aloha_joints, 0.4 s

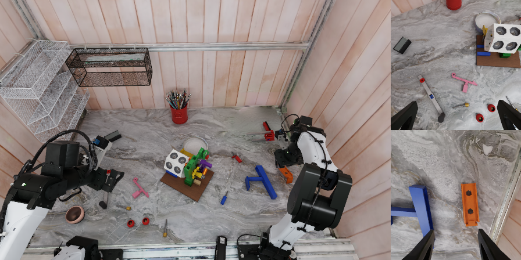R joints -21 93 75 -58 -2 -31, 310 -426 105, 17 -3 -99, 16 -99 5, 53. L joints -12 49 62 -59 10 12, 231 229 240, 59 -31 -74, -47 -88 0, 99. Camera -115 -55 858, 63 -1 -77, -3 -100 -1
[-0.205, 0.850, 1.084, -1.033, 0.183, 0.201, 0.92, -0.374, 1.617, 1.311, -1.018, -0.028, -0.535, 0.49]

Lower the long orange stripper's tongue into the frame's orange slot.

[-0.205, 0.850, 1.084, -1.033, 0.183, 0.201, 0.92, -0.458, 1.862, 1.488, -1.117, 0.015, -0.711, 0.49]
